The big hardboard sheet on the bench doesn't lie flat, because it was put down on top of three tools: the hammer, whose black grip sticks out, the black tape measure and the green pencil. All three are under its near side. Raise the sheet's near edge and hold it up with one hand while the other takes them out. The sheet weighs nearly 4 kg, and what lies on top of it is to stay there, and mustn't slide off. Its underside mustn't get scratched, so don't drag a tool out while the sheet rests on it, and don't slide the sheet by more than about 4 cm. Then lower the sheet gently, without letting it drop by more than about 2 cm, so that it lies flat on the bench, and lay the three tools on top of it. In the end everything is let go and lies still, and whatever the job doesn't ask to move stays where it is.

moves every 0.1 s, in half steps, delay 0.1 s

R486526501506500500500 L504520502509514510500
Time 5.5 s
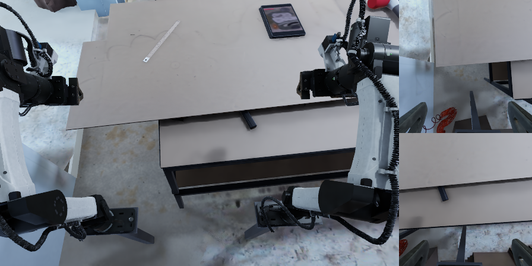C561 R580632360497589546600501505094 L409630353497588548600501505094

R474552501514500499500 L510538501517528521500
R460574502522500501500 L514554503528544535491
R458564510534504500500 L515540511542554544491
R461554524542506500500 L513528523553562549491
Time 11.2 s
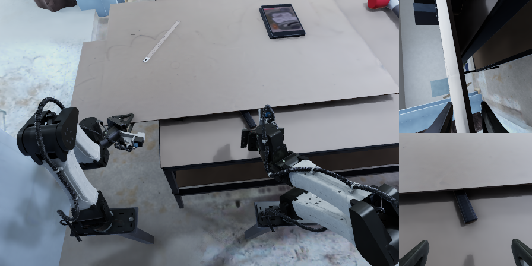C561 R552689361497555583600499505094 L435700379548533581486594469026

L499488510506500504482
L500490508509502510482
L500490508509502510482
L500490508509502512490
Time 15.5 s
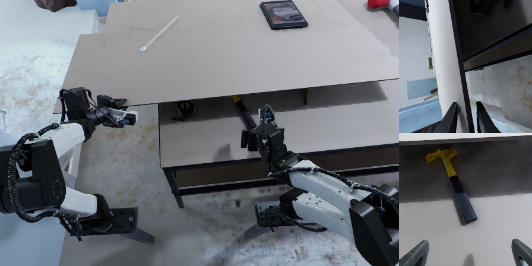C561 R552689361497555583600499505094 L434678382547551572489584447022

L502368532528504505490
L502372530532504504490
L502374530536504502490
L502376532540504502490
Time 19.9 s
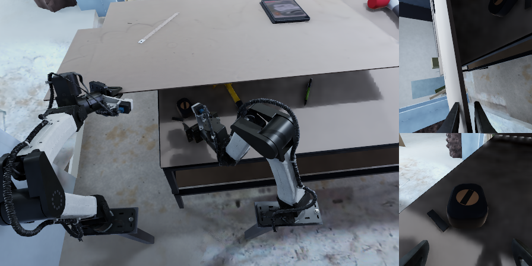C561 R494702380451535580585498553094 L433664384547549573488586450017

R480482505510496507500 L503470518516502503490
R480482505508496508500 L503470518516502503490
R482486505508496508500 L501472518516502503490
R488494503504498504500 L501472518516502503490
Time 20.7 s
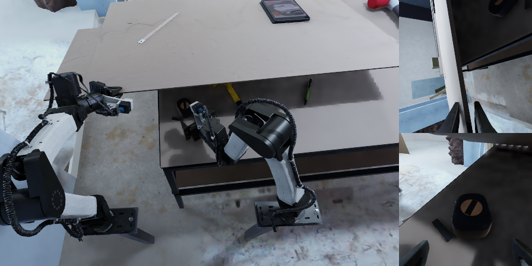C561 R492699381448529581584499554094 L433664384547549573488586450017

L501472518516502503490
L501472518518502503490
R491520518 L503472518518502503490
R482536539 L503472518516502503490
R475532553500502500500 L501472518516502503490
R477518555 L501472518516502503490
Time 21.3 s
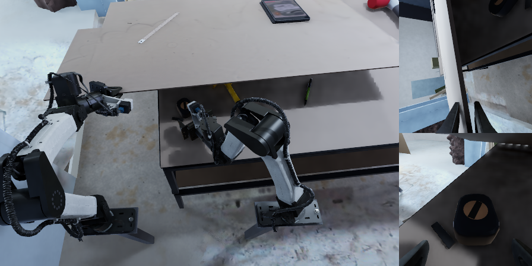C561 R488703384448529580583499555094 L433664384547549573488586450017

R483502555 L501472518518502503490
R485504549 L501472518516502503490
R497518528492502492488 L503472518516502503490
R509528512489502489488 L503472518516502503490
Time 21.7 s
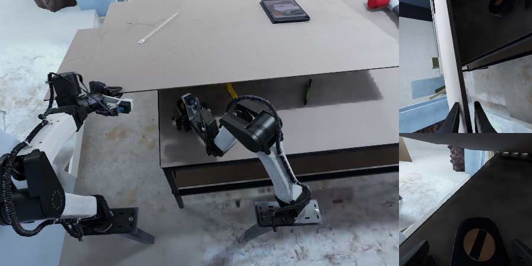C561 R482699393447523581584501555092 L433664384547549573488586450017

R516532501487502489494 L501472518516502503490
R516528501489502491500 L503472518516502503490
R514524501491502490500 L501472518516502503490
R514522503492502492500 L501472518516502503490
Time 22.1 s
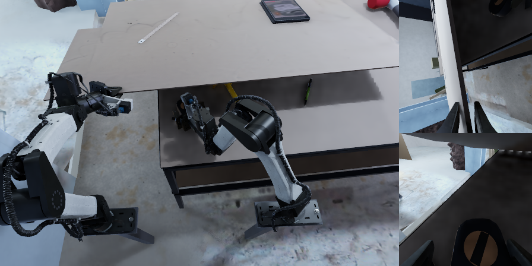C561 R482701393447525581584500555083 L433664384547549573488586450017

R514522503492502492500 L501472518518502503490
R514522503492502492500 L501472518516502503490
R512518503494502494500 L501472518516502503490
R510512501496502496500 L501472518516502503490
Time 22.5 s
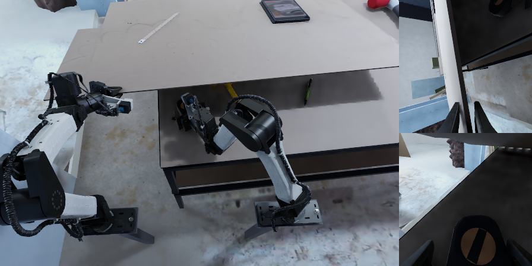C561 R483702393448527581584500555083 L433664384547549573488586450017

R504506500 L501472518516502503490
L503472518516502503490
L501472518516502503490
L501472518516502503490
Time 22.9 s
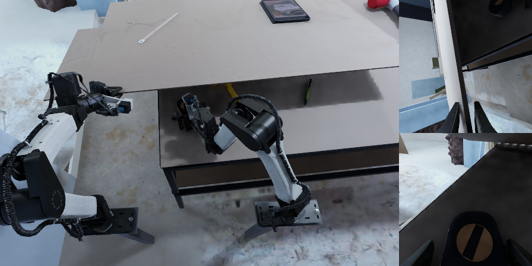C561 R484704393448529580584499554083 L433664384547549573488586450017

L501472518516502503490
R500498500500500500460 L503472518516502503490
R500498498500500500460 L501472518516502503490
R500498498500500500460 L501472518516502503490
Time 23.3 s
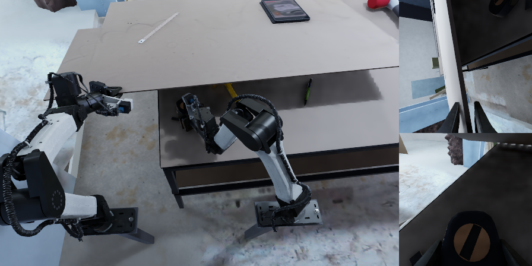C561 R484704394449529581584499554062 L433664384547549573488586450017

R498498498500500500460 L503472518516502503490
R500498498500500500460 L501472518516502503490
R500498498500500500460 L501472518516502503490
R500486494 L503472518516502503490
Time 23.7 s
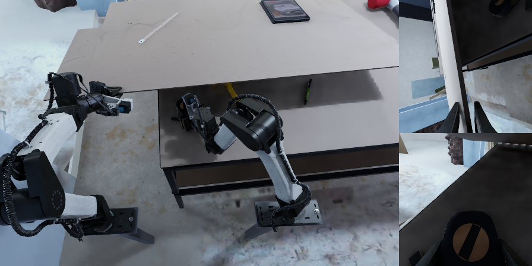C561 R484704394449530581584499554061 L433664384547549573488586450017

R499474488 L503472518516502503490
R502464462 L501472518516502503490
R505454436 L501472518516502503490
R503456400494500498490 L501472518516502503490
R498458382492502496490 L503472518516502503490
R499456372488504497490 L503472518516502503490
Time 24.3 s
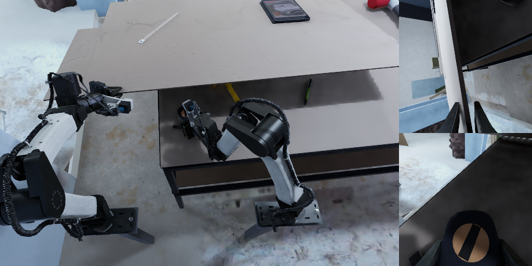C561 R486703381449536578583497556061 L433664384547549573488586450017

R503454372488508497490 L501472518516502503490
R509460399494512502490 L501472518518502503490
R514468429500514506490 L503472518516502503490
R517486473505516510490 L503472518516502503490
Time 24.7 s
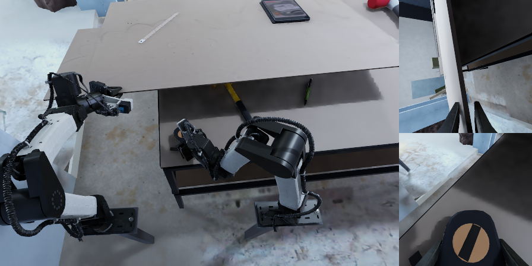C561 R484702358448546572580497561061 L433664384547549573488586450017

R516498501507516510490 L501472518516502503490
R511492513507516512490 L501472518516502503490
R507494514507514510490 L503472518516502503490
R507496514506512508490 L503472518516502503490
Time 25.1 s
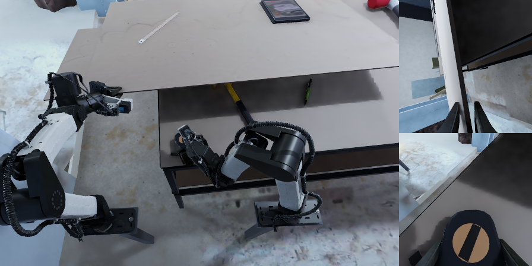C561 R485703355449546573581497559061 L433664384547549573488586450017

R509498514506510508490 L501472518516502503490
R509498514506510506533 L501472518516502503490
R507498510504510506533 L503472518516502503490
R506496508504508506528 L503472518516502503490
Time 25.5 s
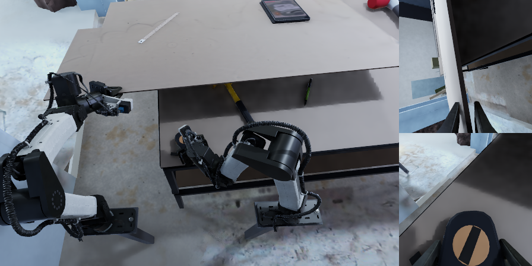C561 R485703356449545574582498557079 L433664384547549573488586450017

R507494510504508506500 L501472518516502503490
R507494510504508506500 L501472518516502503490
R506494508504508506500 L503472518516502503490
R504496506504506504500 L503472518516502503490
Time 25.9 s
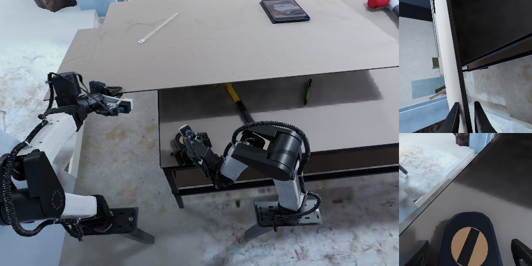C561 R485703356450544575583498556093 L433664384547549573488586450017

R504496504 L501472518516502503490
R504498504 L501472518516502503490
L501472518516502503490
L501472518516502503490
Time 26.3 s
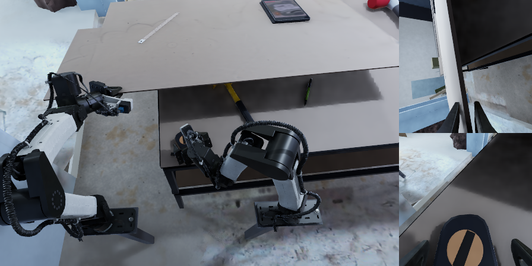C561 R486702357451542577584498554093 L433664384547549573488586450017

L503472518516502503490
L501472518516502503490
L501472518516502503490
L501472518516502503490
L501472518516502503490
L501472518516502503490
L503472518516502503490
L503472518516502503490
L501472518516502503490
R502482492 L501472518516502503490
R505462488 L503472518516502503490
R511434483 L503472518516502503490
R511404481 L501472518516502503490
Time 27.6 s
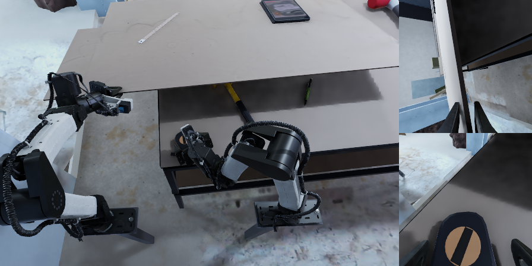C561 R487702356452543576584498554093 L433664384547549573489586450017

R548410496498510502500 L501472518516502503490
R591440509494520496500 L503472518516502503490
R638482527489530491491 L501472518516502503490
R662504542487538489491 L501472518516502503490
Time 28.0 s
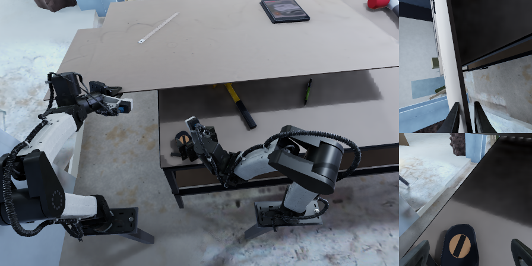C561 R493687356452539579586501551091 L433664384547549573489586450017

R669510545490540493490 L503472518516502503490
R662508544490538495494 L501472518516502503490
R654506540492536498491 L501472518516502503490
R648506538492534500494 L503472518516502503490
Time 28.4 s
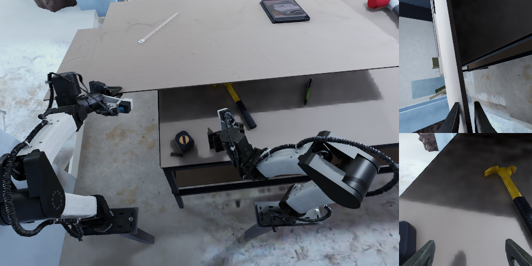C561 R521689365475544586596500528078 L433664384547549573489586450017

R644508537492530500492 L501472518516502503490
R642508537490528499494 L501472518516502503490
R638508537490526499491 L503472518516502503490
R634508537492524498494 L503472518516502503490
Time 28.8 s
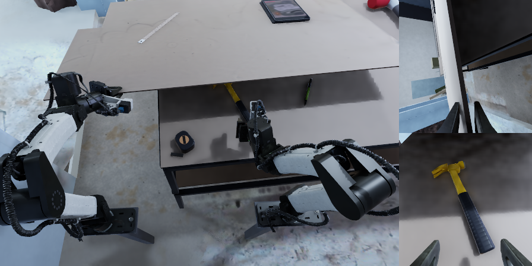C561 R549690373497547588600501503068 L433664384547549573489586450017

R632506535492522498492 L501472518516502503490
R630506539492520498494 L501472518516502503490
R629500547492520498491 L503472518516502503490
R627490557496520500494 L503472518516502503490
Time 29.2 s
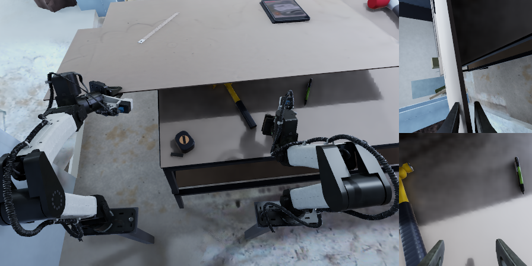C561 R575694377516552584598500481057 L433664384547549573489586450017

R626486568498520500492 L501472518516502503490
R624494570496518500495 L501472518516502503490
R605520587498510498500 L503474518516502503490
R587542600498504500500 L503472518516502503490
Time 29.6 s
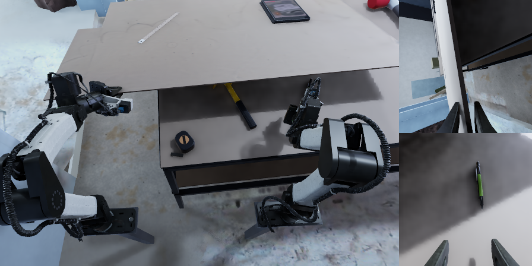C561 R599695387531554578593500463049 L433664384547549573489586450017

R555546595 L501472518516502503490
R537524590508492498500 L501472518516502503490
R520488567514490495500 L503472518516502503490
R511470550516492495500 L503472518516502503490
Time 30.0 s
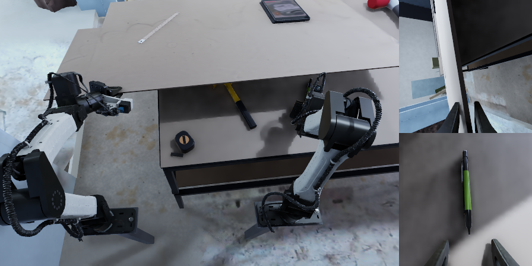C561 R609707397533560573592498460049 L433664384547549573489586450017

R504466532514492495500 L501472518516502503490
R503470526510494497500 L503474518516502503490
R503474524510494497500 L503472518516502503490
R503474524508494498500 L503474518516502503490
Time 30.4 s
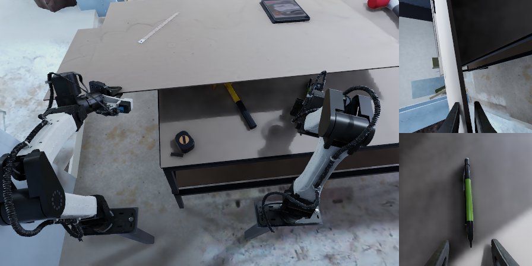C561 R609706400533558575592499461049 L433664384547549573489586450017

R503478520508496498500 L501474518516502503490
R501484514506496498500 L501472518516502503490
R500492506 L503472518516502503490
R500496502 L503472518516502503490
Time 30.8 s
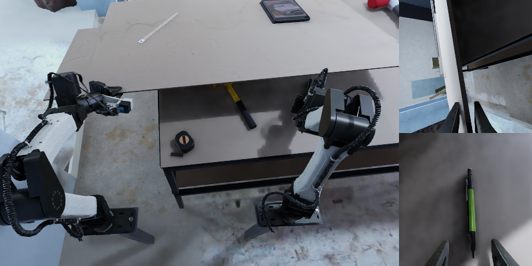C561 R610704402531555577593499463049 L433664384547549573489586450017

L501474518516502503490
L501472518516502503490
L503472518516502503490
R507508512 L503474518516502503490
R513520521 L501472518516502503490
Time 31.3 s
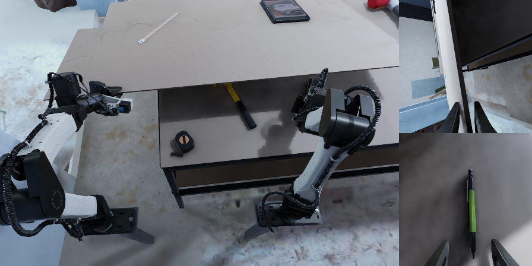C561 R610704403531555578593499464049 L433664384547549573489586450017

R520526529 L501472518516502503490
R520532529 L501472518516502503490
R515524527 L503474518516502503490
R512516529 L503474518516502503490
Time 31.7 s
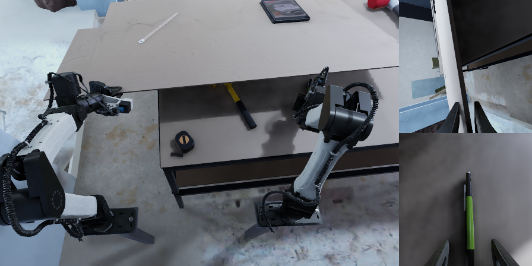C561 R613707407532554578593499463049 L433664384547549573489586450017

R509510528 L501474518516502503490
R509512524 L501474518516502503490
R509518520494500502500 L503474518516502503490
R509524516492500504500 L503472518516502503490
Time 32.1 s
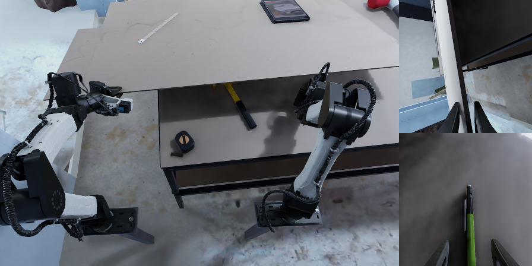C561 R615705414532551580593499463049 L433664384547549573489586450017

R504524506488500505485 L501474518516502503490
R498526494486500505485 L501474518516502503490
R495528486486500505492 L503474518516502503490
R493530484486500505500 L503472518516502503490
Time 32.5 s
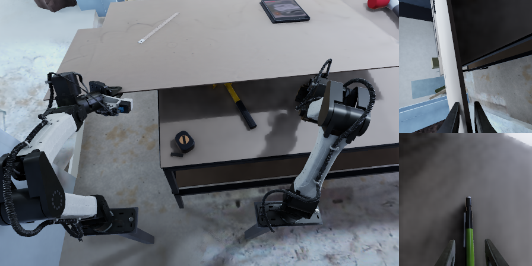C561 R617704417532549581593500463034 L433664384547549573489586450017

R493528484486500505500 L503474518516502503490
R493528484486500505500 L501474518516502503490
R493528484488500505500 L501474518516502503490
R493526486488500505500 L501474518516502503490
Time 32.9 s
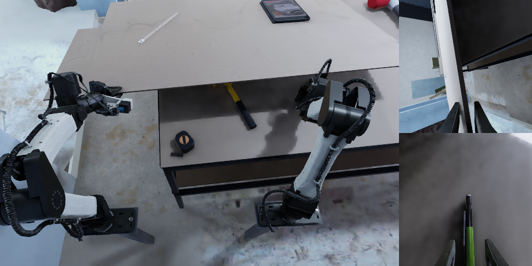C561 R617704417532550580593499463034 L433664384547549573489586450017

R493522488490500503500 L503474518516502503490
R495518490492500502500 L503474518516502503490
R498512494 L501474518516502503490
R498508496 L501474518516502503490
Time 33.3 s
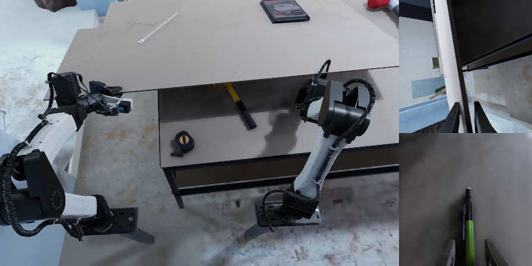C561 R616707415531554578593499463034 L433664384547549573489586450017

R498504498 L503474518516502503490
L503474518516502503490
L501474518516502503490
R500502500500500500466 L501474518516502503490
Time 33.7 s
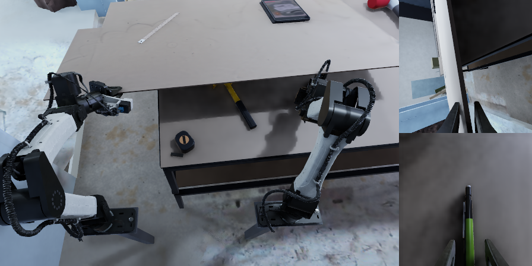C561 R616707415531555578593499463034 L433664384547549573489586450017

R500502498500500500466 L503474518516502503490
R500502498500500500487 L503474518516502503490
R498502498500500500491 L501474518516502503490
R498502500500500500491 L501474518516502503490
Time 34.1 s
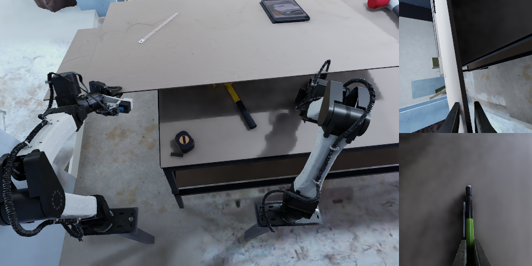C561 R616707415531555578593499463009 L433664384547549573489586450017

R500502500500500500491 L503474518516502503490
R501488478 L503474518516502503490
R502474458 L501474518516502503490
R506466416500508500491 L501474518516502503490
R514458381500516500491 L501474518516502503490
R529448356502534500491 L501474518516502503490
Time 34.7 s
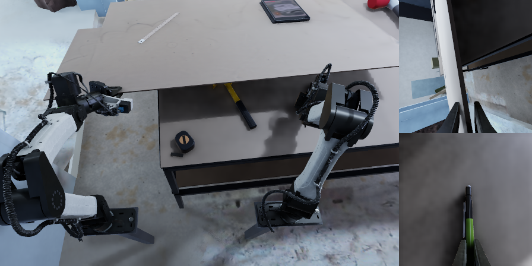C561 R615707407532556576593499462009 L433664384547549573489586450017

R540438350506548498491 L503474518516502505490
R547440355510544495491 L503474518516502505490
R549446361512534493491 L501474518516502503490
R541472404512522495491 L501474518516502503490
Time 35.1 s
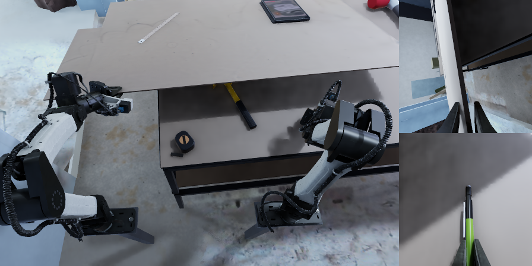C561 R618703382543559568585498448009 L433664384547549573489586450017

R529490450512514493491 L503474518516502503490
R516490497516504493491 L503474518516502503490
R509492514516500491491 L501474518516502503490
R507496514514500493491 L501474518516502505490
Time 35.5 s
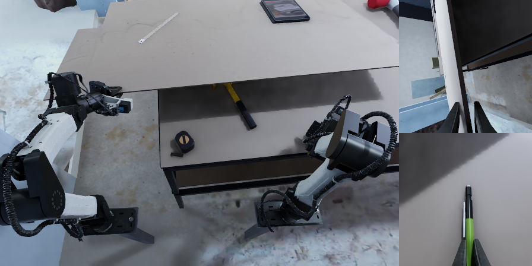C561 R622706370548560564581498441009 L433664384547549573489586450017

R507494514514500493491 L503474518516502503490
R504496508510500495491 L501474518516502505490
R502498504508500496491 L501474518516502505490
R500500502506500498491 L503474518516502503490
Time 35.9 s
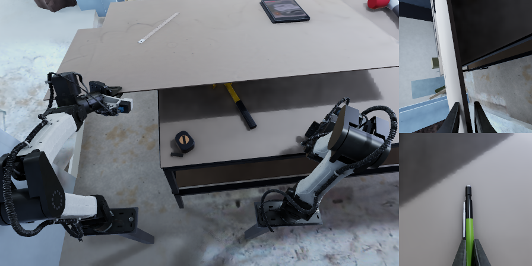C561 R623707372549557566581499441009 L433664384547549573489586450017

R500500500 L501474518516502503490
R498500500504500498538 L501474518516502505490
R498500498502500498538 L503474518516502505490
R498498498504500498527 L501474518516502505490
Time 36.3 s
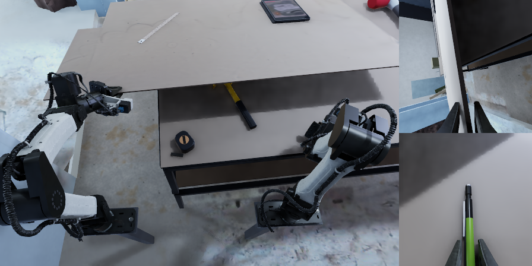C561 R623707372550556567580499441032 L433663384547549573489586450017

R500494498 L501474518516502503490
R500494498 L501474518516502503490
R500494500 L503474518516502505490
R500494502 L501474518516502505490
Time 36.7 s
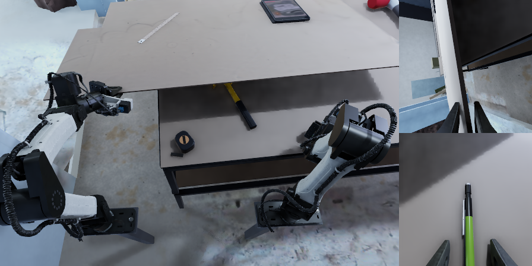C561 R623708372550555567580499441046 L433663384547549573489586450017

R500496502 L501474518516502505490
R500496502 L501474518516502505490
R500496504 L501474518516502505490
R502496504 L501474518516502505490
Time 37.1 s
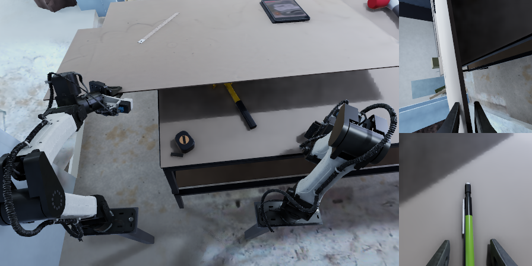C561 R623708371550555567580499441046 L433663384547549573489586450017

R502496504 L501474518516502505490
R502496502 L503474518516502505490
L501474518516502503490
L501474518516502505490
L501474518516502505490
L503474518516502505490
L501474518516502505490
L501474516516502505490
L503474518516502505490
L501474518516502505490
L501474518516502505490
R496484496 L501474518516502505490
R491468490 L503474516516502505490
R485442485500498500500 L503474516516502505490
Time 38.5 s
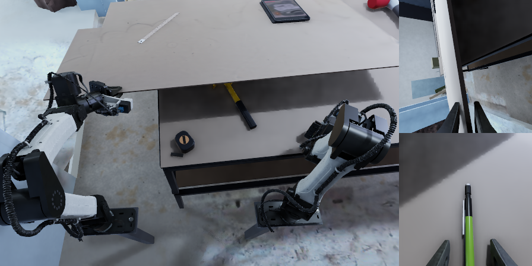C561 R623706372550554568580499441046 L433663384547549573489586450017

R477428475 L501474518516502505490
R427454478490476505506 L501474518516502505490
R377492480480456507506 L501474518516502505490
R337530484472436509510 L501474516516502505490
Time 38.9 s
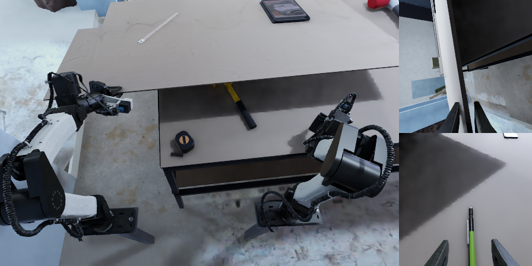C561 R619690372549545574583500444050 L433663384547549573489586450017

R325540487470428508507 L503474516516502505490
R325534489474424505509 L503474518516502505490
R325528489478422503506 L501474518516502505490
R327528489480422501510 L501474516516502505490
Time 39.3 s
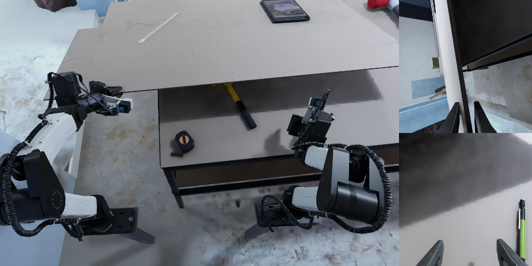C561 R593691374519552583598499478062 L433663384547549573489586450017

R329530487482422501507 L501474518516502505490
R333526495482426501509 L503474518516502505490
R336520507484430501506 L501474516516502505490
R364528537488448499500 L501474518516502505490
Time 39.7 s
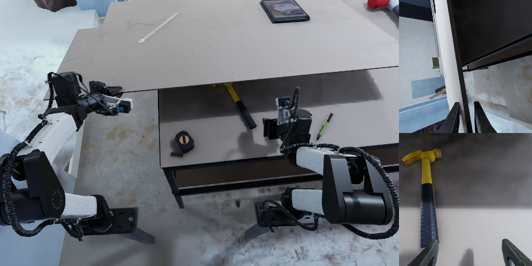C561 R566693375485556581598498519074 L433663384547549573489586450017

R387534562492464498500 L503474516516502505490
R425550568496482500500 L501474518516502505490
R450550571504492502500 L501474516516502505490
R475524553508498502500 L501474518516502505490
